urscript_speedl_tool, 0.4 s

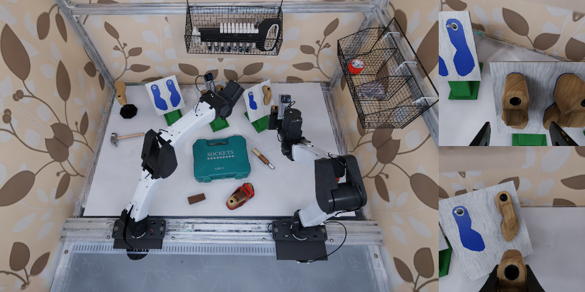R 215 781 575, -12 35 93, 99 7 10, 23. L -58 752 619, -33 59 74, 92 1 40, 58. Camera 947, -2 88 47, 100 2 0

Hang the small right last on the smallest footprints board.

speedl(in_tool([0.030, -0.061, 0.044, 0.41, 0.21, -0.16]), a=5) # right
rq_move(255) # right
speedl(in_tool([0.000, 0.000, 0.000, 0.00, 0.00, 0.00]), a=5) # left
rq_move(101) # left
